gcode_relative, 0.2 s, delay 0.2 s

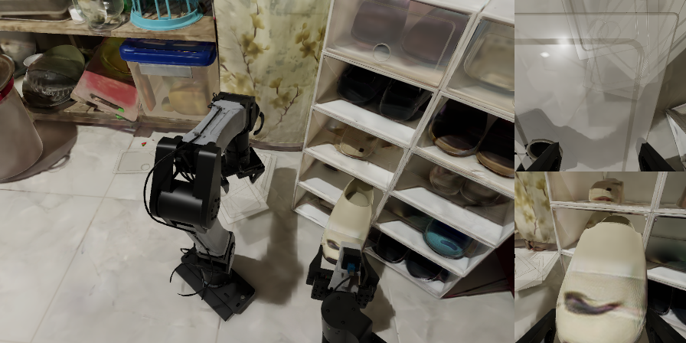R 160 91 173, 86 50 -12, 50 -86 1, 81. L 179 404 128, -1 0 -100, 93 -37 -1, 69. Camera -196 5 786, 50 45 -74, 67 -74 0

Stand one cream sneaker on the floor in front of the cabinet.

T1 G91 G1 X-2.2 Y-16.7 Z-5.9 A-0.1 B0.6 C-1.1 S70.3
T2 G91 G1 X0.0 Y0.0 Z0.0 A0.0 B0.0 C0.0 S59.2
